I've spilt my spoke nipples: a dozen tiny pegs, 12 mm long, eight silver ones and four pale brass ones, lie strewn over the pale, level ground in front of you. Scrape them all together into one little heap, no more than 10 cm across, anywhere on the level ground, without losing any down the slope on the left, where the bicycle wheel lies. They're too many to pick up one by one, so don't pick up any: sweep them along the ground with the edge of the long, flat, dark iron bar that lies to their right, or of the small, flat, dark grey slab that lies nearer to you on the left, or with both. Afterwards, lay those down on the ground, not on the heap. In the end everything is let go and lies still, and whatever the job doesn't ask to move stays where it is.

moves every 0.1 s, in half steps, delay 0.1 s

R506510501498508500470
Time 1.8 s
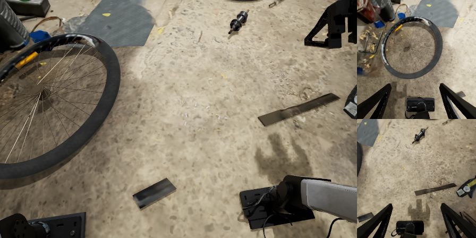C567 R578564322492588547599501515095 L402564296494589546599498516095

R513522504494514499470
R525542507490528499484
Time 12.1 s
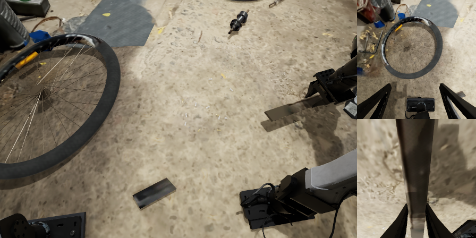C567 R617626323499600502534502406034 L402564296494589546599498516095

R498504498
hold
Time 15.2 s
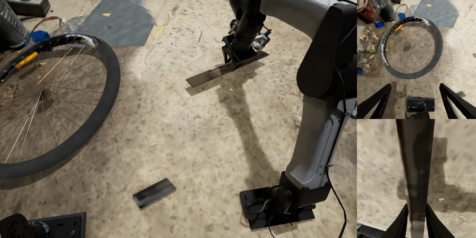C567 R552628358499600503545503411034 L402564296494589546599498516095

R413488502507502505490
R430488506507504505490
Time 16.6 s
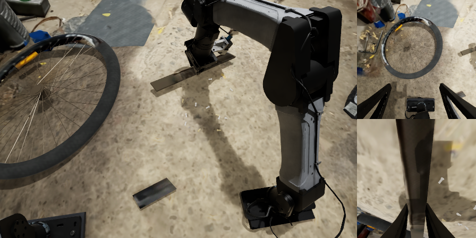C567 R523631355496600508547509412034 L402564296494589546599498516095

R494516503
R496518501
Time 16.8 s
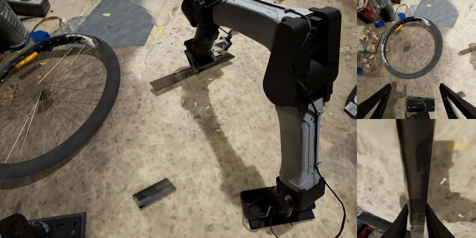C567 R523632356495599509547510412034 L402564296494589546599498516095

R496520499
R494512501
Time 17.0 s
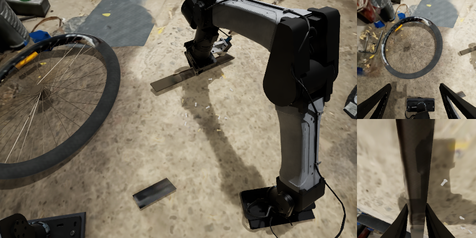C567 R523633356495599509546510412034 L402564296494589546599498516095

R494508503
R492502503
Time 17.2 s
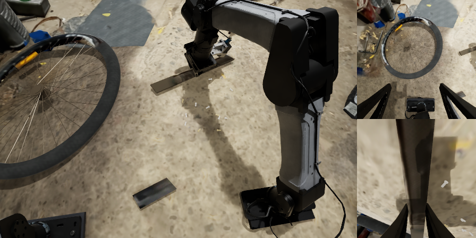C567 R523634355495600509546510412034 L402564296494589546599498516095

R494500503
R494500501
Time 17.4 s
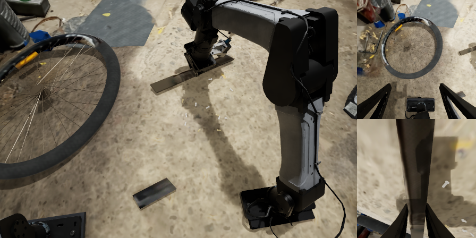C567 R523635356495599509546510412034 L402564296494589546599498516095

R494500501
R496502501
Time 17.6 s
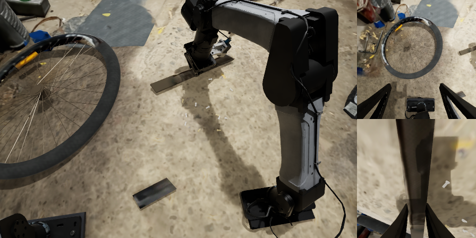C567 R523635356495599509546511412034 L402564296494589546599498516095

hold
hold
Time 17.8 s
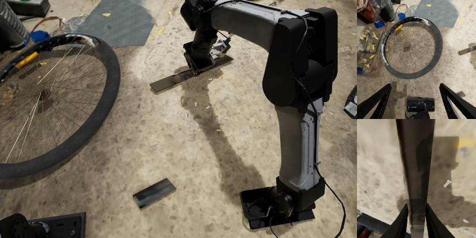C567 R522635356495599510546511412034 L402564296494589546599498516095

hold
hold
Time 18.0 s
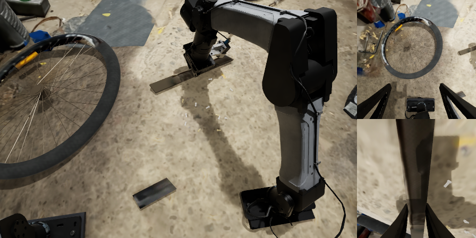C567 R522635356495599510546511412034 L402564296494589546599498516095

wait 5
R506502487496500499490
R513506476494500497490
R520508459489500495490
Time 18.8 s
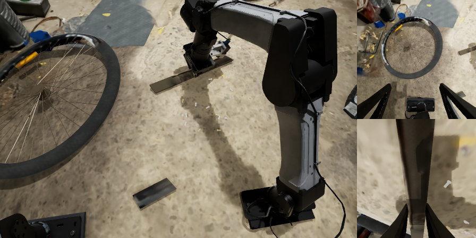C567 R523636355495600509546510412034 L402564296494589546599498516095

R525502450489500493490
R534502437485500492490
